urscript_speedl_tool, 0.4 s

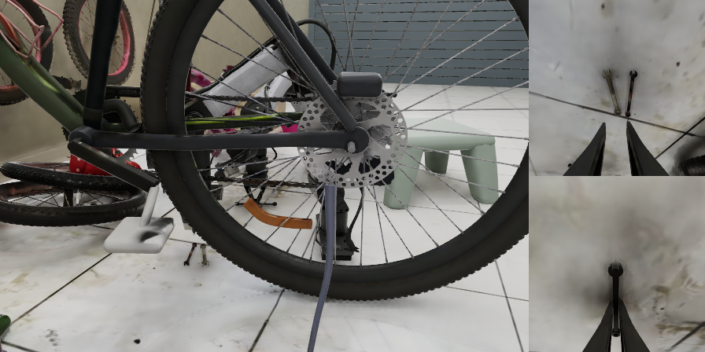R -26 457 1139, -3 100 1, 6 -1 100, 7. L -140 407 867, 1 100 0, -100 1 1, 25. Camera 470, 0 32 95, 100 0 0

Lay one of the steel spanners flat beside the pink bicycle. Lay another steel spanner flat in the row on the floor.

speedl(in_tool([0.000, 0.000, 0.000, 0.00, 0.00, 0.00]), a=5) # right
rq_move(255) # right
speedl(in_tool([0.002, -0.012, 0.065, 0.01, -0.02, 0.14]), a=5) # left
rq_move(186) # left
